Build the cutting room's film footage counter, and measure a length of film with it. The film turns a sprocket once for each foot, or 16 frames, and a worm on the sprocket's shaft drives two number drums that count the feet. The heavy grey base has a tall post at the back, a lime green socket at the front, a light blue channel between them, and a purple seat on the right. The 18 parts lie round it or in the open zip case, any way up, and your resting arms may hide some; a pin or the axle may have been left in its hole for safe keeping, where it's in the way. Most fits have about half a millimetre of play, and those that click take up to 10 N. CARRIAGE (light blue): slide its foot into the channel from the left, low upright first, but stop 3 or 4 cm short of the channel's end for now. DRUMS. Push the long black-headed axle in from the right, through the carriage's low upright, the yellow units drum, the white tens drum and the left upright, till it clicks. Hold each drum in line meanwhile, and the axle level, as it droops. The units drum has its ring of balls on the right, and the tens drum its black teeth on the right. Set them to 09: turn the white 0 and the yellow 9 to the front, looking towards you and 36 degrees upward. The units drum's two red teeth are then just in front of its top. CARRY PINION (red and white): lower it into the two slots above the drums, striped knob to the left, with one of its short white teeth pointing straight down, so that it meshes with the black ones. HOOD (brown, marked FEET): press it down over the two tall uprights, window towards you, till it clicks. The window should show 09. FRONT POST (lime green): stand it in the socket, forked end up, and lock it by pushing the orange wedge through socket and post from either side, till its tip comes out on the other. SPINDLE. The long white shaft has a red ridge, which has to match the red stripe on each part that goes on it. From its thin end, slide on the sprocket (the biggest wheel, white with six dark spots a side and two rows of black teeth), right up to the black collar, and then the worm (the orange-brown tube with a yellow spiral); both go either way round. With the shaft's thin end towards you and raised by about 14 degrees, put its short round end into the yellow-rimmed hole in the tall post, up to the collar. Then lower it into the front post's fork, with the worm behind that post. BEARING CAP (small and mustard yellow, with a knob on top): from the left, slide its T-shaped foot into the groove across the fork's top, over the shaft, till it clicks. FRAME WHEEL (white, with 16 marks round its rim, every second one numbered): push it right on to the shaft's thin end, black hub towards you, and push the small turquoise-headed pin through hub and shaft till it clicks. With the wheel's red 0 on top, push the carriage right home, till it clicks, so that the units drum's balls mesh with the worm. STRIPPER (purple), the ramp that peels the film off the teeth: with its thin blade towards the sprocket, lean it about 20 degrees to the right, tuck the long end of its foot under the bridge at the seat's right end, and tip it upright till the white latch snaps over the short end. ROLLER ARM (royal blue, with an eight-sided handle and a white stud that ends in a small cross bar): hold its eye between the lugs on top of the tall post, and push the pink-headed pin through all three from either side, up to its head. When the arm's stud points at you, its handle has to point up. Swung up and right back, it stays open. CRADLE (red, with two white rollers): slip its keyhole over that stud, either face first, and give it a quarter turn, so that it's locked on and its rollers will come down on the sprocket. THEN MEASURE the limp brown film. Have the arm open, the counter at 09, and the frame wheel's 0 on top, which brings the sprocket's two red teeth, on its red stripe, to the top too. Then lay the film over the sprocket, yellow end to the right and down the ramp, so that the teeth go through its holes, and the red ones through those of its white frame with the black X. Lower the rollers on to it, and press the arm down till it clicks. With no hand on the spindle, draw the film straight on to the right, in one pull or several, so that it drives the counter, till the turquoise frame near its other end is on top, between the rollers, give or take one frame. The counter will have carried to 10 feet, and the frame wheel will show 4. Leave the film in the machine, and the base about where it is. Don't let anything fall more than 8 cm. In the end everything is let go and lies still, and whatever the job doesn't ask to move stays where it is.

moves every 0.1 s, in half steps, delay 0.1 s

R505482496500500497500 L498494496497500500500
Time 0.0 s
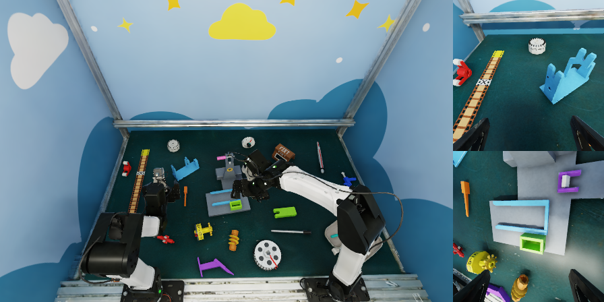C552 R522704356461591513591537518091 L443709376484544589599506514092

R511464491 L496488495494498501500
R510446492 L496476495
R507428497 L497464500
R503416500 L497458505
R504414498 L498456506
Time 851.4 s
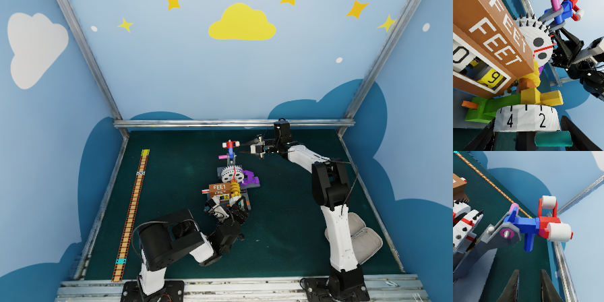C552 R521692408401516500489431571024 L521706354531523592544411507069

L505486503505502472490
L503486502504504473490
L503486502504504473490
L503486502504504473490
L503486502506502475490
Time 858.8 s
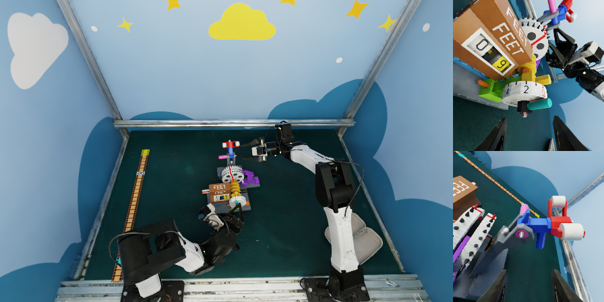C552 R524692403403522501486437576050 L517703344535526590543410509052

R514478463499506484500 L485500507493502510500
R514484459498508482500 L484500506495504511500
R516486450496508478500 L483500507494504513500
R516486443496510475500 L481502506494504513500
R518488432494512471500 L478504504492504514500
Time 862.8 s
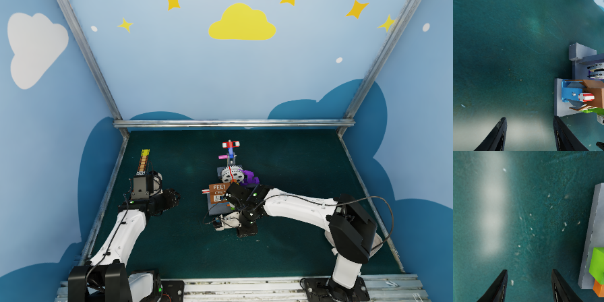C552 R521715328480598498483499599050 L453704355526581553589459518052

L441506507487518518500
L435508506485516518500
L416510512483514520500
L430508509486512517500
L431512508486514520500
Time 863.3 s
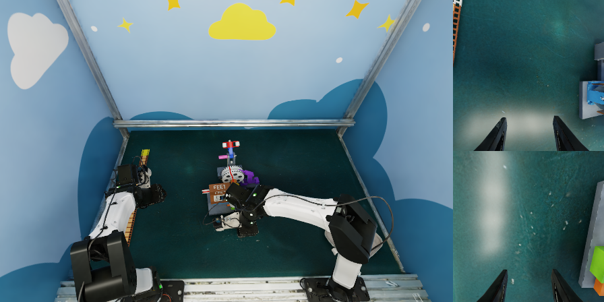C552 R521715327480598498483499599050 L440706359520587544594470515052

L427514507482514522500
L411516511480512525500
L424514507483508520500
L425518506482508522500
L425522506482510522500
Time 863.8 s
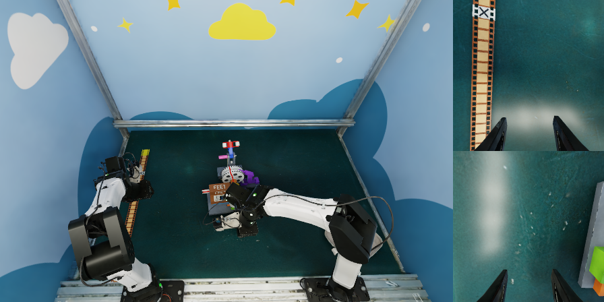C552 R521715328480598498483499598050 L426709362512593536598483511052

L423522512482508522500
L432520506485506518500
L444520502484506516500
L454518502485506514500
L460520501486504512500
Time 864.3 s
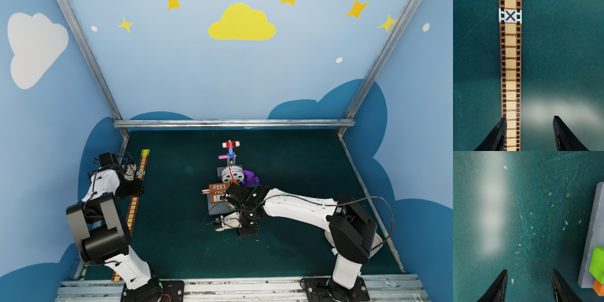C552 R521715327480598498483499598050 L415713365503596528600495507052

L467518499488502511500
L470516498490500508500
L472510498491500506500
L480512498492500504500
L485516497489502505500
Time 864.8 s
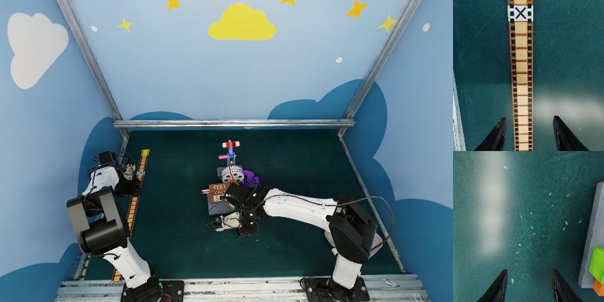C552 R521715327480598498483499598050 L412715366499597524600500505052

L490520498489502505500
L491520499490502503500
L492512497493500503500
L493506500
L493504500
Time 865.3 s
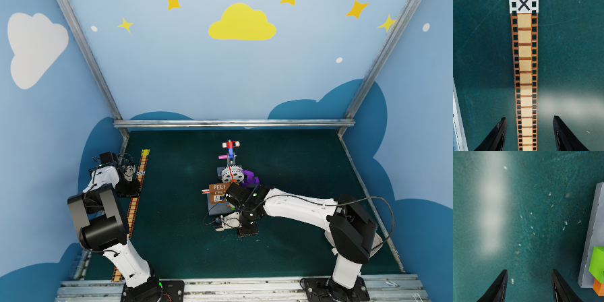C552 R521715328480598498483498598050 L411718365498598521600501504052

L494504501
L494504501
L494502501
hold
hold
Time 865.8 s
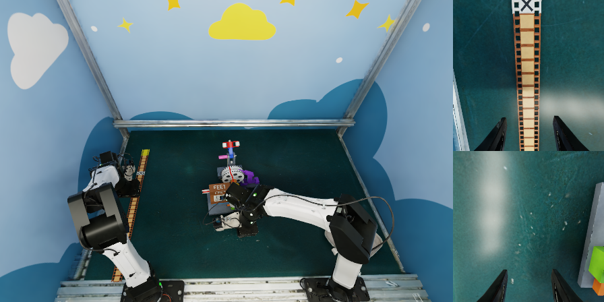C552 R521715328480598498483498598050 L410718366497598521600502504052

L502502497
L502502497
hold
hold
hold
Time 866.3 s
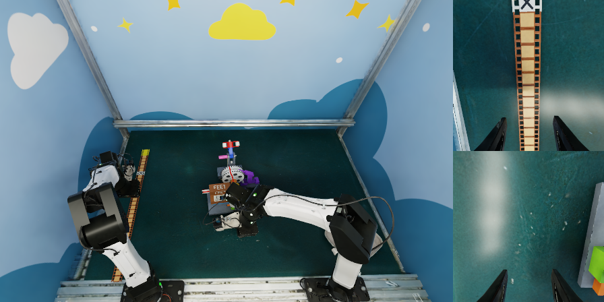C552 R521715328480598498483498598050 L410718365497598520600502504052

hold
L495514507502500501500
L492526511506500502500
L492526511506500502500
L496528509
L499530502
L501534498
L501532496500500500500
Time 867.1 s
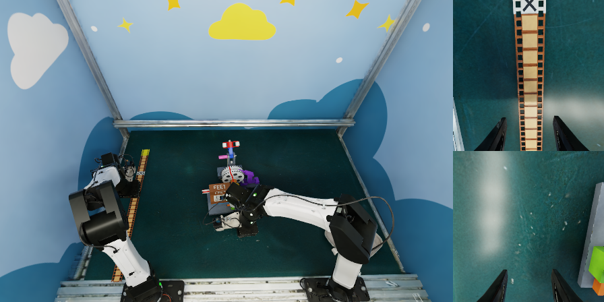C552 R521715328480598498483498598050 L409723366496598521600503504052

L501528496
L501524496498500499500
L503526492
L504526491
L503520492
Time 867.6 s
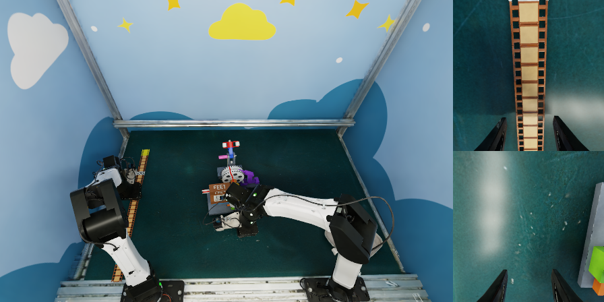C552 R521715328480598498483498598050 L410726366497598520600502504052

L503516492
L501512496
L502512494
L502510494
L502510494
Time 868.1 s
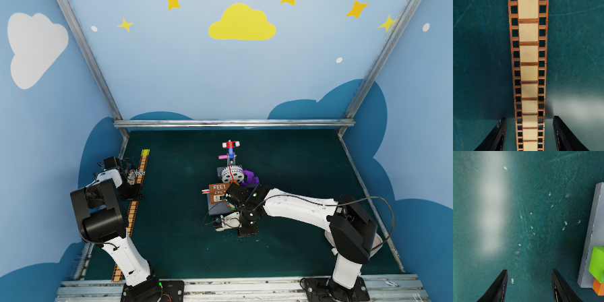C552 R521715328480598498483498598050 L410727366497598520600502504052

L502508494
L501504498
hold
L500502500500500500460
L500502500500500500460
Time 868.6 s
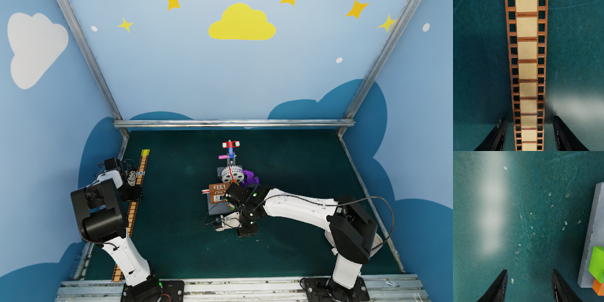C552 R521715328480598498483498598050 L410728365497598520600502504034

L498502499498500499467
L498502499498500499467
L500502497498500499467
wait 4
L503482492
L508460489501502498490
L508436489506504499490
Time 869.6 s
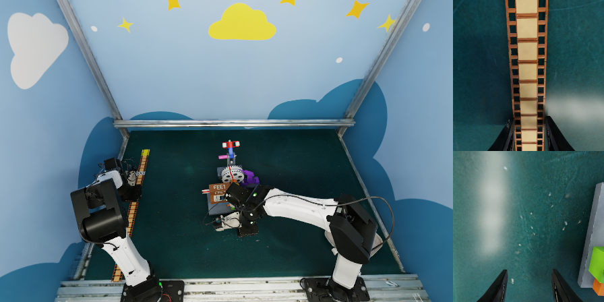C552 R521715328480598498483498598050 L410728365498598520600502503034

L510412490510506500490
L511390498519508501490
L514382505523512499490
L519384504524518497490
L524386504524522497490
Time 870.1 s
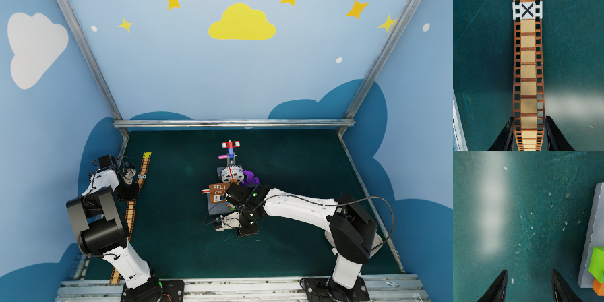C552 R521715328480598498483498598050 L411715362499597524600501499034

L530390499524528497490
L534390497526532498490
L538396495527536497490
L540402492527540497490
L544414487524542497490
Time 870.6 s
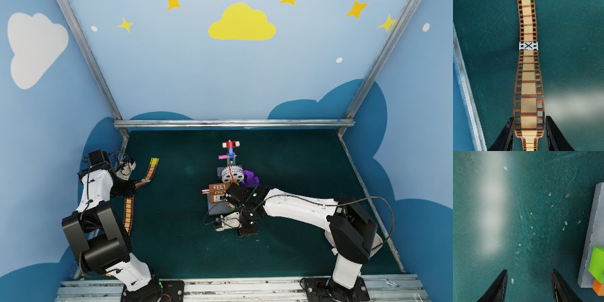C552 R521715327480598498483498598050 L415701360505594534598501482034

L546424483522544496490
L547432479520542497490
L544440479518538495490
L537446482517532497490
L533452484517528497490
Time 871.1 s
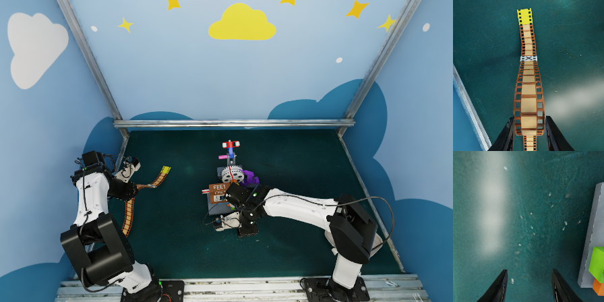C552 R521715327480598498483498598050 L421695356515592536592500461034

L531456487514524498490
L529458486514522498490
L529460486514520498490
L523462492514514498490
L524464490514514498490
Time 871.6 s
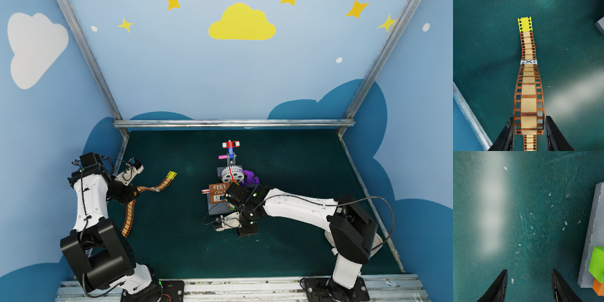C552 R521715327480598498483498598050 L423692353519591537587501450034

L525468488512514496490
L524470490511510495490
L520472492511508495490
L519474494510504497490
L518474495510504497490
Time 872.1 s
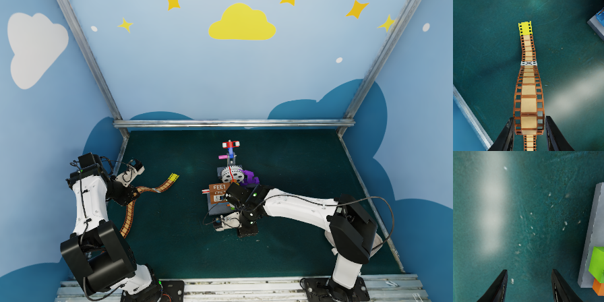C552 R521715327480598498483498598050 L424691352521590537584502446034

L518476495508502496490
L517476497508502496490
L516480499508502496490
L513488499505502496490
L507496500
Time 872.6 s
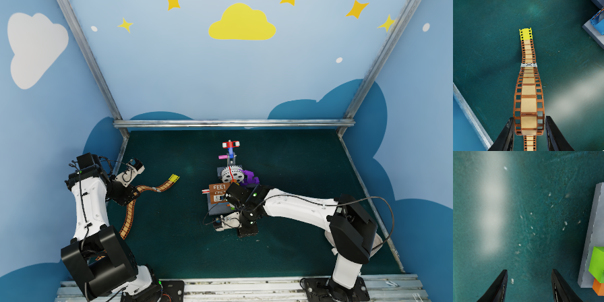C552 R521715327480598498483498598050 L426688352523589540584503446034

hold
hold
hold
hold
L509500487497512500490
L520496472496524499490
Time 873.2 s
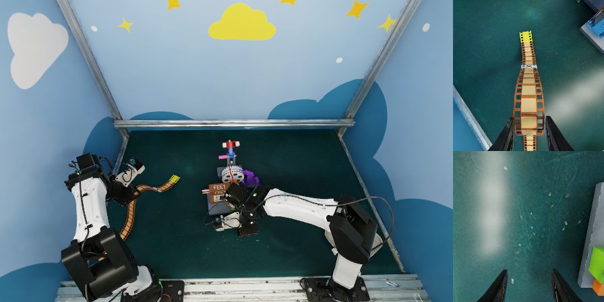C552 R521715327480598498483498598050 L427688352524588540583503445034

L525490461496530499490
L523482460497532500490
L519474459499534502490
L516468460502534504490
L516466460502536504490
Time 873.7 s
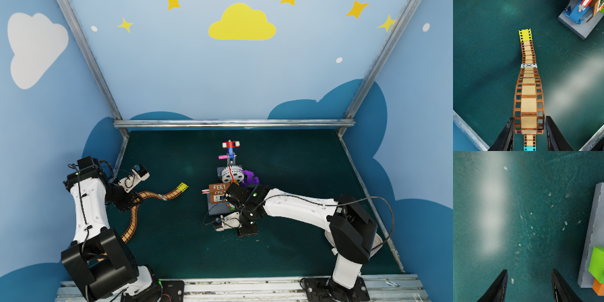C552 R521715327480598498483498598050 L431687345531589532571500430034

L518468457501536506490
L521470456501538506490
L521474453501538506490
L520480451501540506490
L519484449501540506490
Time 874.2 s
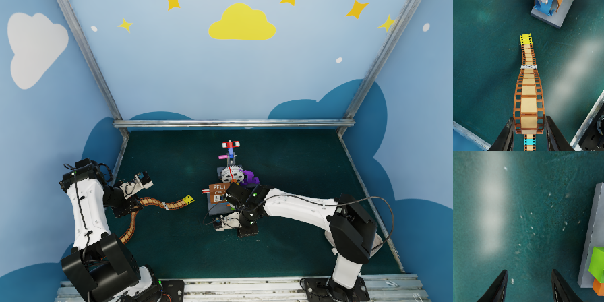C552 R521715327480598498483498598050 L435684337536590524554501416034

L519490449500540507490
L518494447498540506490
L517500448497538508490
L517508448495536507490
L524516456497534508490
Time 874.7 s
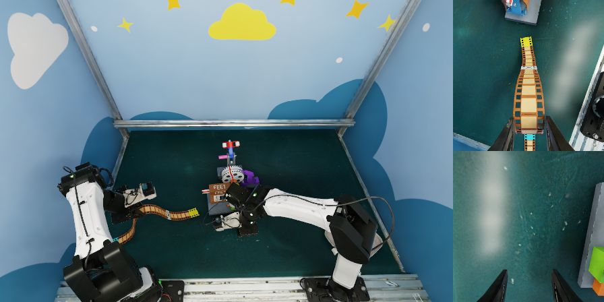C552 R521715327480598498483498598050 L438683330539590519533505406034

L528522464499532509490
L535536471497526508490
L536548477497522508490
L530556485498516506490
L522556493498510506490
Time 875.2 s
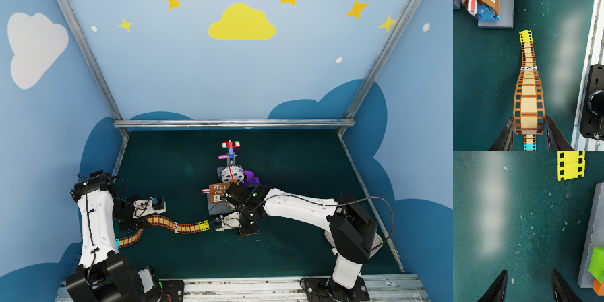C552 R521715327480598498483498598050 L447690324541591511516505401034

L509538501500504507490
L507532505501502506490
L507528505501500506490
L509530501
L506522502
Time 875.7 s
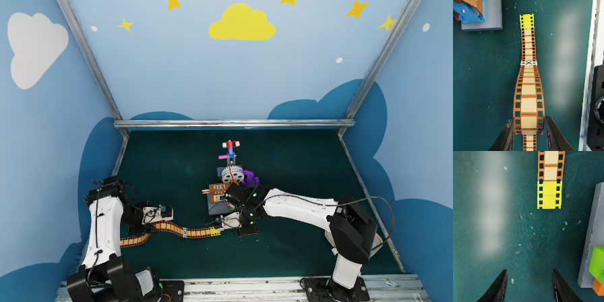C552 R521715327480598498483498598050 L450697323541591509512505401034

L504518501
L504514498497498505490
L505516493
L505516493495500504490
L504516491495500504490
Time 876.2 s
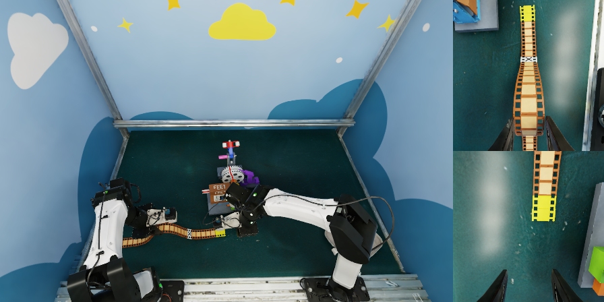C552 R521715327480598498483498598050 L452700323541591509511505401034

L503514492
L502510494
L498506496
L497504498
L497504498
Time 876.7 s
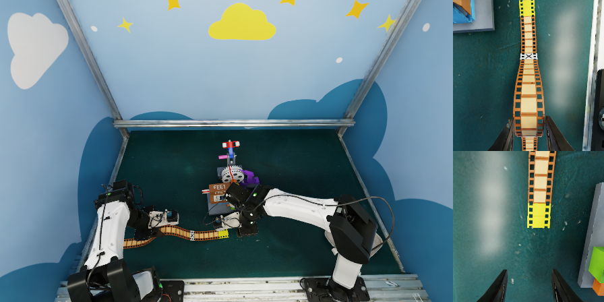C552 R521715327480598498483498598050 L453702322541591508511504401034

L497504498
L497504498
L495504497
L495502497
L498502496
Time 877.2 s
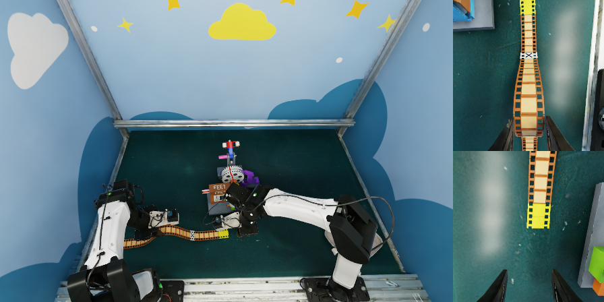C552 R521715327480598498483498598050 L453702322540591508511504401034

hold
hold
hold
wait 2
R480506498500504500500 L503492492498502496490
R460512498 L504488488496504495490
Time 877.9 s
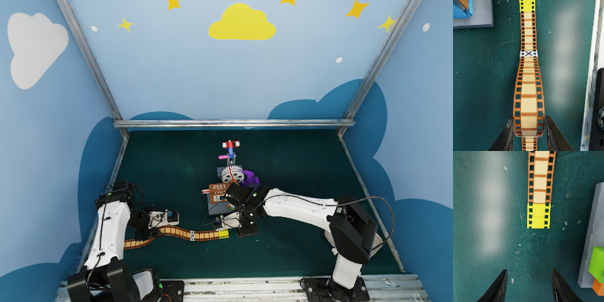C552 R521715327480598498483498598050 L452702322539592508512503401034

R461512500 L504486488496504495490
R460524501 L504484491499504494490
R468530500498506496500 L502480494502504494490
R464530502498504496500 L501478498502504494490
R472526502 L500478500503502495490
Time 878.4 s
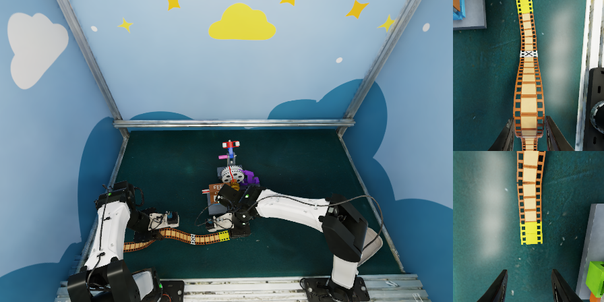C552 R513715326479598498483499598050 L453702319540591504510500400034

R475522504 L500478503503502495490
R480522503 L499480504505500493490
R479522502 L501480506505500493490
R479524502 L500480507506500495490
R480524503 L503480507506500495490
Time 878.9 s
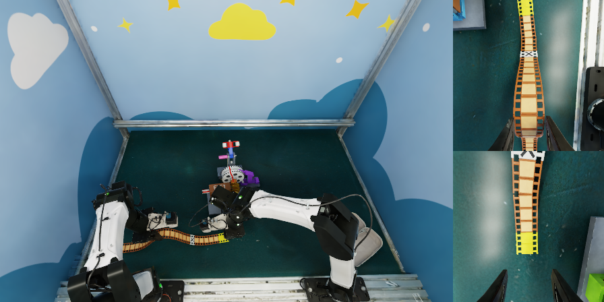C552 R509716326478598498483499598050 L453701319541591504509500400034

R480524503 L501478508506500495490
R488524504 L501480508506500495490
R493522503 L501482508505500493490
R499522504 L503484507505500493490
R499520504 L503484507505500493490
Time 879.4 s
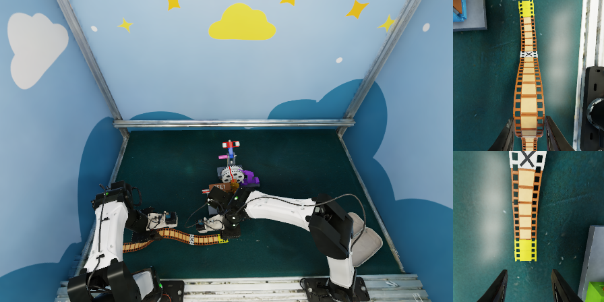C552 R506717326478598497483499599050 L452700319541591505510501400034

R499520504 L503486507503500495490
R499520504 L504492505
R500518503 L503496502
R500512503
R499504504
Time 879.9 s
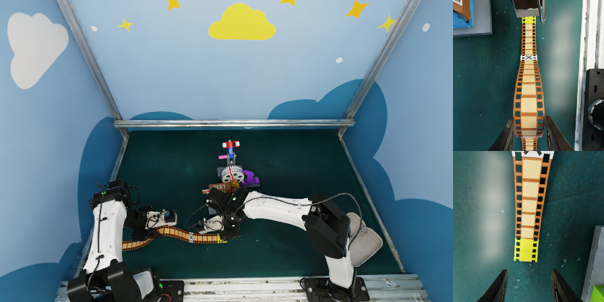C552 R507719326480598497484500599050 L453698320543590506510503400034

R498500503
hold
hold
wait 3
R496510499502502504500
R491522499503508507500
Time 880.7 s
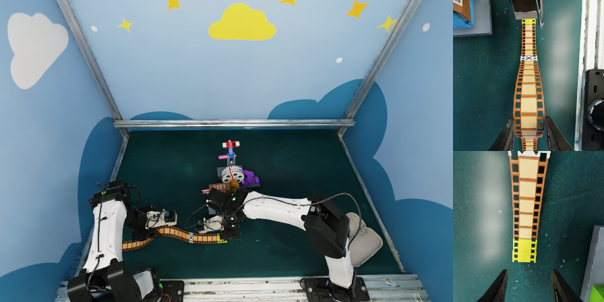C552 R506719327480598498484498599050 L453698320543590506510502400034

R496532495501508506500
R506536492499506502500
R507532493
R506526495
R509526494498502496500
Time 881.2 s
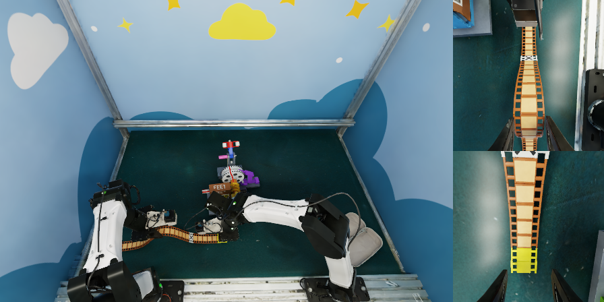C552 R505723326476597500487497599050 L453698320543590506510502400034

R513528492
R516530492497502493500
R519530491497502493500
R515524493496502495500
R515518493
